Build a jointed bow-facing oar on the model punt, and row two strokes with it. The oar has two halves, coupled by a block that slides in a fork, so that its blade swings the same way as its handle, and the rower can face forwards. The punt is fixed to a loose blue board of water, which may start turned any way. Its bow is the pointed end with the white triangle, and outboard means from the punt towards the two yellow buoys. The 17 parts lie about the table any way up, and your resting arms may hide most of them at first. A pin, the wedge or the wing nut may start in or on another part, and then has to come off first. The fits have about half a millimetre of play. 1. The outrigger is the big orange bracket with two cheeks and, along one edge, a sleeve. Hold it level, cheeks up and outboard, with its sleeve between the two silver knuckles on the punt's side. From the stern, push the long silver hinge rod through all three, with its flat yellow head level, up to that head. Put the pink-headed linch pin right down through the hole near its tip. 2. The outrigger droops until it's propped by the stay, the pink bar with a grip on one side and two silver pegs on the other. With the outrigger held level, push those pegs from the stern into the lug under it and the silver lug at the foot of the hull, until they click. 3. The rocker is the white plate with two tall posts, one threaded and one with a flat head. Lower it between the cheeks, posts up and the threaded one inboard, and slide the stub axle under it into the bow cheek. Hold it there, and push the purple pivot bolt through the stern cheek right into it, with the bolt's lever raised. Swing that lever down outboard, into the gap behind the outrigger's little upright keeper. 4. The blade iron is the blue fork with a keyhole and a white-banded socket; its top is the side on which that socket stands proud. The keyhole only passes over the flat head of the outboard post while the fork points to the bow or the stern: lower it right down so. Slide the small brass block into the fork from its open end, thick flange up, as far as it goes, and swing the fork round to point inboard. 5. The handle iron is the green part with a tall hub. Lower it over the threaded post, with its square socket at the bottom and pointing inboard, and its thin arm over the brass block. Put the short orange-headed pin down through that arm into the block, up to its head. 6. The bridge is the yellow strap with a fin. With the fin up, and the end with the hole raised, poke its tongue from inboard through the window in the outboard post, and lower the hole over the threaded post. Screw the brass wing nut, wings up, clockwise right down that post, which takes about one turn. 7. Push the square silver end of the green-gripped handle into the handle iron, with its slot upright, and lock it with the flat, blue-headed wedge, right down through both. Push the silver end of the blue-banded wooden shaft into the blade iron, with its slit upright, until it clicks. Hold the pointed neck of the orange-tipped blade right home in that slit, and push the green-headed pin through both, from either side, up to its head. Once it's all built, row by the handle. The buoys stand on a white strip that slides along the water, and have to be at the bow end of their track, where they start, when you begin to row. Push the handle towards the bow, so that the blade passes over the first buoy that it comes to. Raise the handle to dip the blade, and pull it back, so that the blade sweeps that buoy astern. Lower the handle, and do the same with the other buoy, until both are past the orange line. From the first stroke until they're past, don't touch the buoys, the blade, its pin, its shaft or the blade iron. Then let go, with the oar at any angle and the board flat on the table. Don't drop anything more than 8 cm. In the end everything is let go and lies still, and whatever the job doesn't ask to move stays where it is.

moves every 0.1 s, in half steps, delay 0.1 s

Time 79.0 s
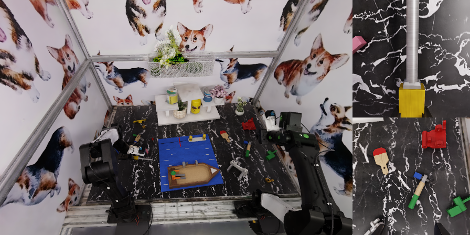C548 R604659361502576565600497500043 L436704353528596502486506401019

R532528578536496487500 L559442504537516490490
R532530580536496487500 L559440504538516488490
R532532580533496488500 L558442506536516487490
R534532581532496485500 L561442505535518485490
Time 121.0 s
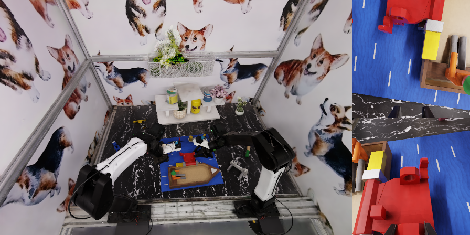C548 R521700356415551484490514598024 L483686343535593512533500405022

L441486492495444506500
L441486492495442506500
L439488491495442506500
L438488493495442504500
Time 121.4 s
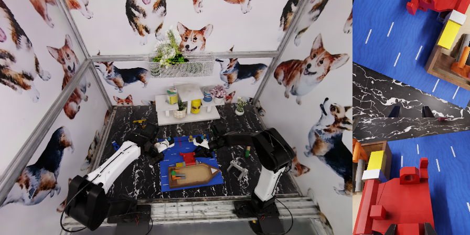C548 R521700356415551484490514598024 L476683343531593520557499418022

L438490493495442504500
L438492493495442504500
L441494492495442504500
L438496493496442503500
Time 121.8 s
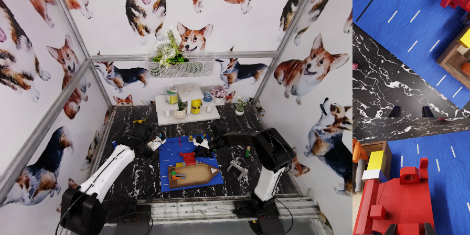C548 R521700356415551484490514598024 L468681343525593527577497437022

L437498492496442503500
L437498492497442501500
L438500493499442502500
L438502493499442502500
